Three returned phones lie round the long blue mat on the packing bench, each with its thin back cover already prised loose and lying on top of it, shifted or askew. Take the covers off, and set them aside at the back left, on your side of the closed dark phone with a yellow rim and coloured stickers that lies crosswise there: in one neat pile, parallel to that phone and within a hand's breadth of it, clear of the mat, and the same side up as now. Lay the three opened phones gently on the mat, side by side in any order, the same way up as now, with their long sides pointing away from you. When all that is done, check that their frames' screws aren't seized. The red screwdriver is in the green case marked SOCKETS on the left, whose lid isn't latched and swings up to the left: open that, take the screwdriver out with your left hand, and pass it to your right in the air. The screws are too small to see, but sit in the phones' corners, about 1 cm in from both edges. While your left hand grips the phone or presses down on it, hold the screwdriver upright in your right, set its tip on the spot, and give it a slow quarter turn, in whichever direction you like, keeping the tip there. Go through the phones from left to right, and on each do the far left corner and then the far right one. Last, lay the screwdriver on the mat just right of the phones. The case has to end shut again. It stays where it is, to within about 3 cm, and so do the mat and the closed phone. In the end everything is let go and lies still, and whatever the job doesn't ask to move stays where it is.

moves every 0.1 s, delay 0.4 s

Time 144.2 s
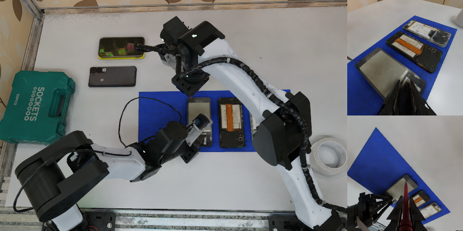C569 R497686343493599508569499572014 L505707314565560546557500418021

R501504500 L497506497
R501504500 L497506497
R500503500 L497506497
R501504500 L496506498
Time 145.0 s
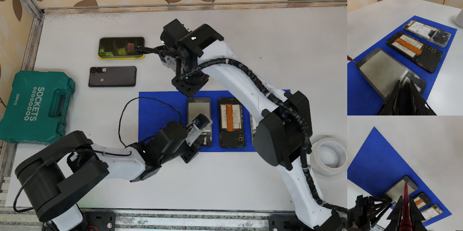C569 R497688343493599508569499572014 L505707314565560546557500418021

R502509498 L497506497
R502511498498500498490 L496506498
R503511498 L496506498
R502510498 L496506498
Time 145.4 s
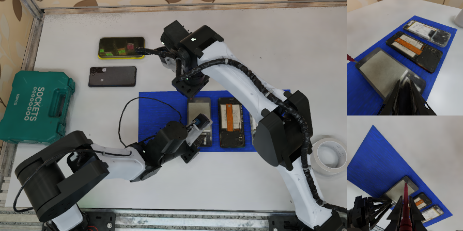C569 R497690343493599508569499572014 L505707314565560546557500418021

R502510498 L497506497
R502510498 L497506497
R502510498 L497506498
R502510498 L496506498
R502510498 L496506498
R502509498 L497506497
R502509498 L497506497
R502509498 L497506497
R502509498 L496506498
R502509498 L496506498
R502509498 L496506498
R502509498 L497506497
R502509498 L497506497
R502509498 L497506497
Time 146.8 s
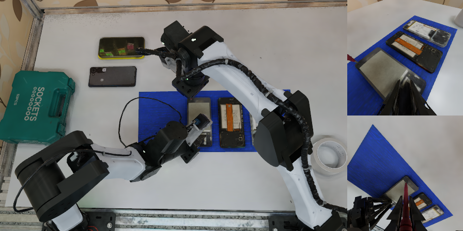C569 R497690343493599508569499572014 L505707314565560546557500418021

R502508498 L496506498
R502509498497505499490 L496506498
R502509498497511499490 L496506498
R502509498497518499490 L497506497
R503509499497524500490 L497506497
R503509498497528500490 L497506497
R503509498496530500490 L496506498
R503509498496531500490 L496506498
R503509497496531500490 L496506498
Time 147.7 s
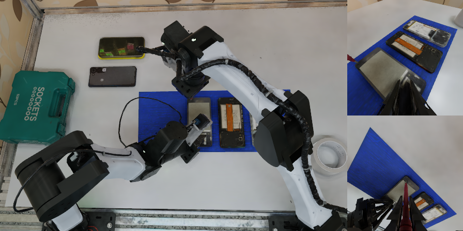C569 R497690343493599508575500566014 L505707314565560546557500418021

R503509498496531499490 L497506497
R503509497496531499490 L497506497
R503509498497531499490 L497506497
R503509498497531499490 L496506498
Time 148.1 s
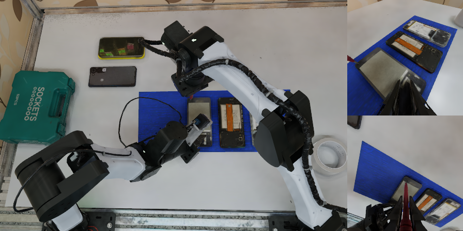C569 R497690343493599509590502544014 L505707314565560546557500418021

R503509498497531499490 L497506498
R503509498497531499490 L497506497
R503509498497531498490 L497506497
R503509498497531498490 L496506498
